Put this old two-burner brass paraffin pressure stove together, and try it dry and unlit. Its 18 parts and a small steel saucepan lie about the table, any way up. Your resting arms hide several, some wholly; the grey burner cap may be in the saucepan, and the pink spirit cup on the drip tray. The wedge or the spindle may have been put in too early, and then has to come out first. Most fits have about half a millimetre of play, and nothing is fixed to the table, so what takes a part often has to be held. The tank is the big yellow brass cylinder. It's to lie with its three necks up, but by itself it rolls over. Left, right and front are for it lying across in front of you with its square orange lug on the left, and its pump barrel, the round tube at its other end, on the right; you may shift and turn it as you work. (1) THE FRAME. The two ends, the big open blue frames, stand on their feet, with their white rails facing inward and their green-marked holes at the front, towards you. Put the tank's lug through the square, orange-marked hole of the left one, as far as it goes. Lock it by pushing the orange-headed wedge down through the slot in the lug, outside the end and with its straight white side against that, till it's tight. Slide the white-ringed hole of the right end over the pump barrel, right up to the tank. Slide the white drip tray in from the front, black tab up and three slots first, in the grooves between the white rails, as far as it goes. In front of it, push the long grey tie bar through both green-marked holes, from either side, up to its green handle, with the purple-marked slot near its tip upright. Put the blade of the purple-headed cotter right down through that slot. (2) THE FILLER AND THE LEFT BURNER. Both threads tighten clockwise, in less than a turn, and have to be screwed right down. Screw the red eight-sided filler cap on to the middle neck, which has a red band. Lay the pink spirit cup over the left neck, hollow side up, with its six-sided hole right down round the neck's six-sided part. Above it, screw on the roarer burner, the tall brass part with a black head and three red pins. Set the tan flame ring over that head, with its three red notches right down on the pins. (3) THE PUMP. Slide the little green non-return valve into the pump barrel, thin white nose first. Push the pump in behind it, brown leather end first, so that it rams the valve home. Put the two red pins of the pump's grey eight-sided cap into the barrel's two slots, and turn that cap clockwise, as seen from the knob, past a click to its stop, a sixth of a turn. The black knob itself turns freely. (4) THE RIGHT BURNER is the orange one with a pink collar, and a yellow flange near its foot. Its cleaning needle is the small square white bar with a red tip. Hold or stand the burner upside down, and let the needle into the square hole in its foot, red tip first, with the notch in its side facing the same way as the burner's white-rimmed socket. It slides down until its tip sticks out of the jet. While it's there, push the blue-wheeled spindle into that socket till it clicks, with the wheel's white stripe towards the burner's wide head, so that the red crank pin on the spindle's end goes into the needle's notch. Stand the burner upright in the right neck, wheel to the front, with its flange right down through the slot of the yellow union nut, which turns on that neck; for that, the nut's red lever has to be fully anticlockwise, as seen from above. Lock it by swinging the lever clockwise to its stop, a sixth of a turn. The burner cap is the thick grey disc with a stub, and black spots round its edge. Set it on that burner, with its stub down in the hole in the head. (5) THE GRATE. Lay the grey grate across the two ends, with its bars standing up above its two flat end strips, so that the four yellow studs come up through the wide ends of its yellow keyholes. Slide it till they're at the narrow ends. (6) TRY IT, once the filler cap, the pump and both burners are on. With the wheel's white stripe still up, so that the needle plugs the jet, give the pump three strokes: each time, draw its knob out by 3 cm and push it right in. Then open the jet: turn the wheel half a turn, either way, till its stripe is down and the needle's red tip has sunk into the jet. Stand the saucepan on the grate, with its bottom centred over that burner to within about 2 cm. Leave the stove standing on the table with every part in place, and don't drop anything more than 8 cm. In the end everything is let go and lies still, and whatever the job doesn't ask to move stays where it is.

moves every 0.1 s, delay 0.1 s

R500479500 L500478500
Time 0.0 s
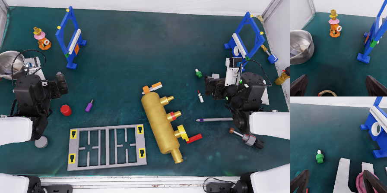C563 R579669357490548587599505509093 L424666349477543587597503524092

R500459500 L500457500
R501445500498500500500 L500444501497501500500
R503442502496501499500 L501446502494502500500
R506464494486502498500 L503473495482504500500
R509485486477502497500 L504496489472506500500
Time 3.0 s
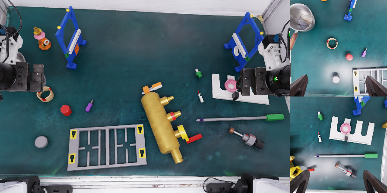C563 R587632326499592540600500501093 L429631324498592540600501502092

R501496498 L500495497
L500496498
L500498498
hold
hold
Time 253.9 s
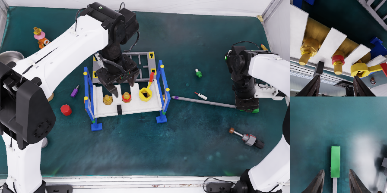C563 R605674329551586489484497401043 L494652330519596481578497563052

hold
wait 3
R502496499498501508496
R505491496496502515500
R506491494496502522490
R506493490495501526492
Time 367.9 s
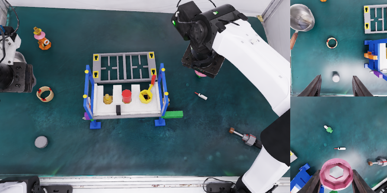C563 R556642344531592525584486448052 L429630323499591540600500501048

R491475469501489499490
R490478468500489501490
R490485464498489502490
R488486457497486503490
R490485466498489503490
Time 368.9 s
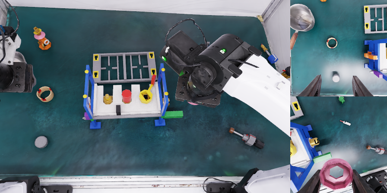C563 R545636317516595526597490476052 L429630323499591540600500501048

R475501476498494506490
R468506473498492506490
R474503479499494506490
R472505484499496505490
R469506486500497505490
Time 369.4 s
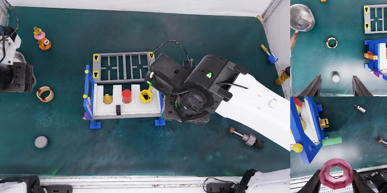C563 R535639307509597523599494487052 L429630323499591540600500501048

R462511483500495504490
R469511488500496503490
R469513490500497502490
R468514491501497502490
R461517488501496502490
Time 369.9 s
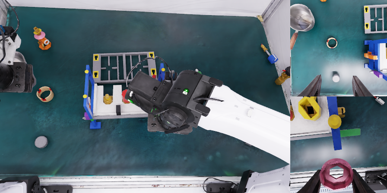C563 R524644301505598521600497493052 L429630323499591540600500501048

R468513491501497502490
R468513493501497503490
R466513493502497503490
R459516490503495503490
R465512493503496503490
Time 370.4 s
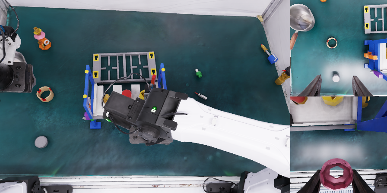C563 R513653295504598521600496499052 L429630323499591540600500501048

R464511495503496504490
R463511497504496505490
R457515494504495504490
R464512495504496503490
R464513496504496504490
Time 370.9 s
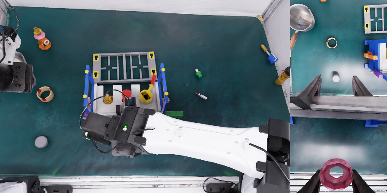C563 R502662291503598521600496506052 L429630323499591540600500501048

R464513497505496504490
R461517496505495504490
R466514497505495503490
R470512499505496503490
R473508502505497504490
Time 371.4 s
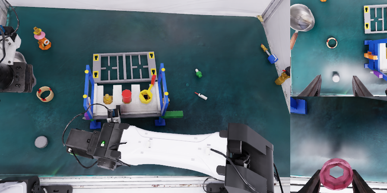C563 R492671287501598521599496512052 L429630323499591540600500501048

R473507502505496504490
R477507501505496503490
R479505501505497503490
R481502502505497503490
R482500503504497503490
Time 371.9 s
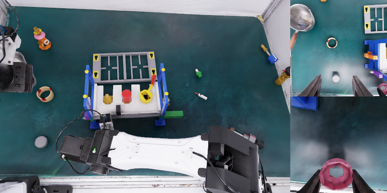C563 R487677286499597522599498515052 L429630323499591540600500501048

R483500503504497502490
R483501502504497502490
R484502501504497501490
R486500502504497501490
R488497503504497501490
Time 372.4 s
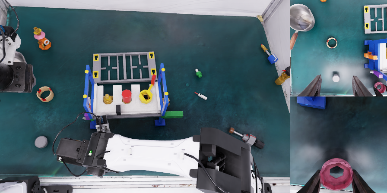C563 R484679285497597523599499516052 L429630323499591540600500501048

R490495504504498502490
R491494504504498502490
R491494504504498501490
R492495503504498501490
R493496503503498501490
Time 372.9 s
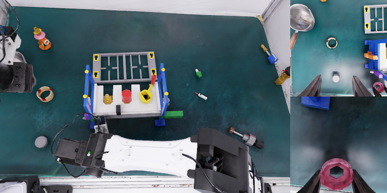C563 R482679286496597524599500517052 L429630323499591540600500501048

R498499501
hold
hold
R499503500
R499506499501500500490
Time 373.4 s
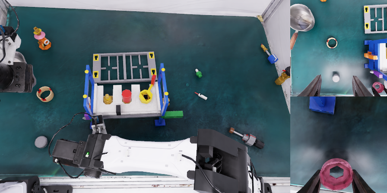C563 R481678286496596526598500519052 L429630323499591540600500501048

R499508498
R499510498501499500490
R501511498
R502512499
R504511499
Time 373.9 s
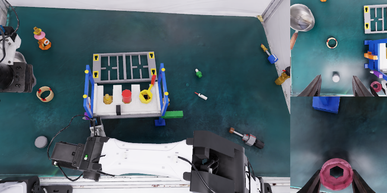C563 R480680286494596527598500520052 L429630323499591540600500501048

R505509499
R506507499
R506506499
R506505499
R506505499
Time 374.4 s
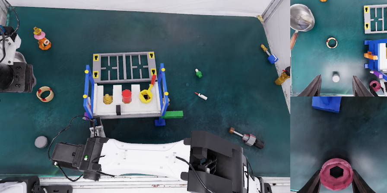C563 R479682286494596527598500520052 L429630323499591540600500501048

R505504499
R503502499
hold
hold
hold
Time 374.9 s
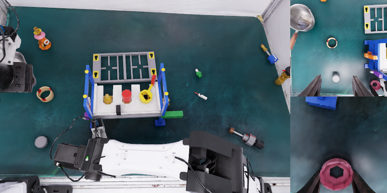C563 R481683286496596527598499520052 L429630323499591540600500501048

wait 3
R500499500
R500499500500500500525
R500499500500500500525
R500499500500500500523
hold
hold
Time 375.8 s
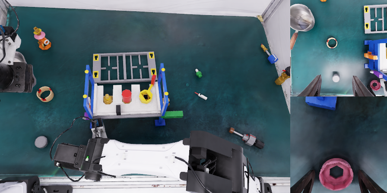C563 R481683286496596527598499520075 L429630323499591540600500501048

hold
R500495496
R501491493
R503481485
R504471478
R504471482
R500474491
R498479500500502503500
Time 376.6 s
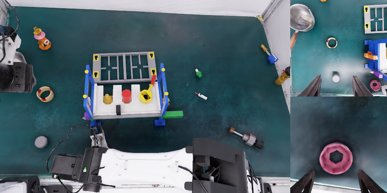C563 R482680280498596527597496522076 L429630323499591540600500501048

R498484502500502503500
R498485502500502503500
R497485502500502503500
R496485502500502503500
R497489501500501503500
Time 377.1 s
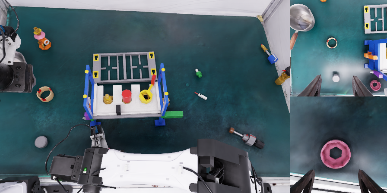C563 R482677279497596527598497521076 L429630323499591540600500501048

R499495501
hold
R502504500
R502504500
R502504500
R502504500
R502504500
R502504500
R501504500
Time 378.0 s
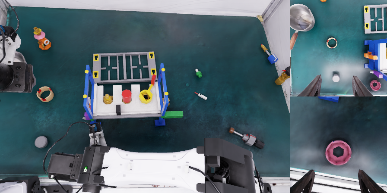C563 R481675279495596527598500520076 L429630323499591540600500501048

R501503500
R500502500
hold
hold
hold
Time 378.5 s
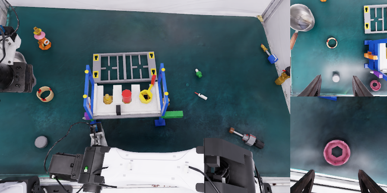C563 R482675279495596527598499520076 L429630323499591540600500501048

R504487502 L508501491498504501517
R510473503 L517502482497509501517
R515460504 L523503474495513502510
R512462503 L516503476496510501500
R514459506 L514504476496511502500
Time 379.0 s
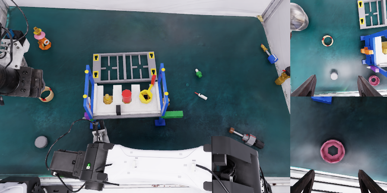C563 R485671280496596527598499519076 L434630319502592539600500493065

R517460510500500500500 L515507474495512502500
R523457513 L519508471494515503500
R517464510 L513505477495511502500
R519464510 L511506478495511502500
R522466512499498500500 L511509477495512503500
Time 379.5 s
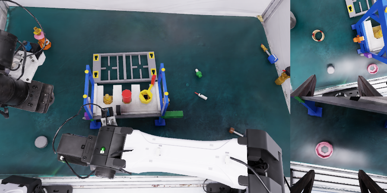C563 R491659285496596527599499517076 L441631312506594534598502478065

R527463516 L515511474494515503500
R521469513 L511507479496511502500
R523470512500499501500 L509507481496511502500
R525472513 L510509480496512503500
R530470516 L513512477495515503500
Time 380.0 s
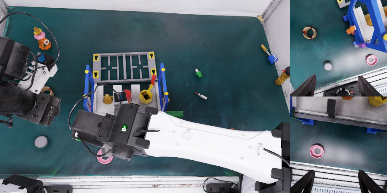C563 R499649291496596526599500516076 L446634306509595529593502464065

R525477513 L508509482496511503500
R528480512499499499500 L507509484496511503500
R530484512 L509511484496513503500
R536482515 L512514481495515504500
R528485511 L507510485496511503500
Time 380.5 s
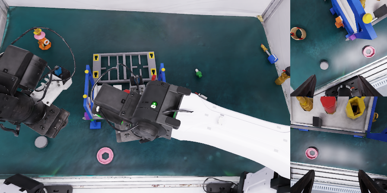C563 R509641299495597526599501514076 L451638301510597523586503449065

R529484510499498500500 L507509487497511503500
R531487510 L508511487497512503500
R537486514499498500500 L510515485496515504500
R529488510 L507511490497511503500
R528488508 L508512493497511503500
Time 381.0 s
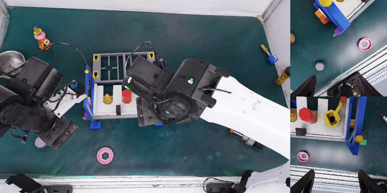C563 R521636306496597525599502510076 L456642296510598517577503436065

R529490508500497500500 L511514493497513503500
R537490512 L514518491496516504500
R528490509 L509513493498511503500
R528491507501497501500 L510514494498511503500
R530493507501497501500 L512516494498512503500
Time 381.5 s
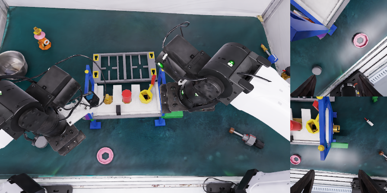C563 R534632311496597526600502508076 L460647294509599512566502425065

R537493511 L515520492497515504500
R526492509502498501500 L510515495498511503500
R525493507503496501500 L511515495498511503500
R528496506502496500500 L513517495498512503500
R537495510503498501500 L516523492497515504500
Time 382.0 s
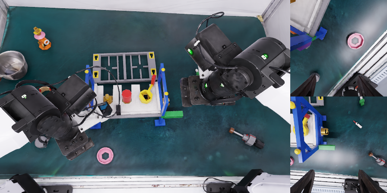C563 R547631315496596526600503506076 L466653292508599507554502416066

R525494508504498501500 L510517494498511503500
R523495507504496501500 L511518495499512503500
R525496508505496501500 L514520494499513503500
R536497512506498501500 L517526491497516504500
R525495510506497501500 L511520494498511503500
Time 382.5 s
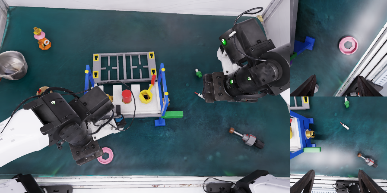C563 R562630318497596528600502502076 L472660289505600503539501408065

R523495510506495501500 L512520494499511503500
R524496511507495500500 L515522493499512503500
R532498512507497500500 L516528489498514504500
R524496510507497499500 L511523492498511504500
R517495511507495499500 L505513497499507502500
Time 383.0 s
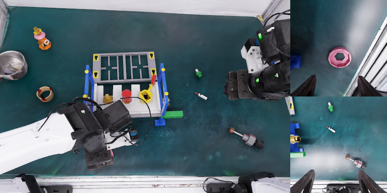C563 R576631321499595532600501498076 L479670286501600500524500403066

R514496511507495499500 L501504500500503500500
R514497511506496500500 L498502499
R514496510506497500500 L497502498
R509495509506496500500 L496502497
R506495508506496500500 L495501497
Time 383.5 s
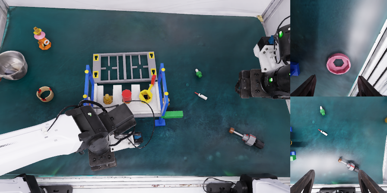C563 R584631323501594535600500499076 L481671287502600500521500402066

R505495508505497500500 L495501497
R505495508505497500500 L496501498
R505496508505498500500 L497500498
R505496508505498500500 L497499498
R502496507504497500500 L498499498
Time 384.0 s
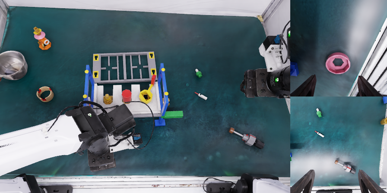C563 R588631324502593537600499499076 L480672286501600500520500402066

R500495506504497500500 L498499499
R498495506504497501500
R497495506504498501500
R497495506504498501500
R497495505504498501500
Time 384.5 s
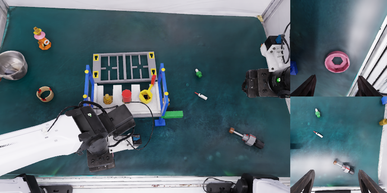C563 R588631324502593538600498500076 L480672286500600499520499402066

R497496504503498501500
R498497503
R499498502
hold
hold
